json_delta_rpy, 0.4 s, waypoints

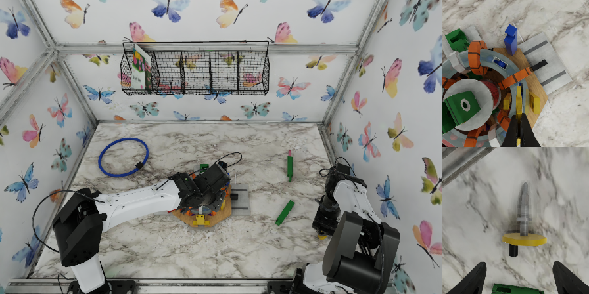R 202 -411 74, -5 -12 -99, -87 50 -2, 77. L 277 -39 122, 44 -25 -86, -49 -87 0, 5. Camera -122 -60 883, 63 0 -78, 0 -100 0

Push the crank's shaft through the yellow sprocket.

{"right": {"position": {"x": -8.3, "y": -4.9, "z": -3.9}, "rotation": {"roll": -1.8, "pitch": 2.0, "yaw": -1.2}, "grip": 0.82}, "left": {"grip": 0.00}}
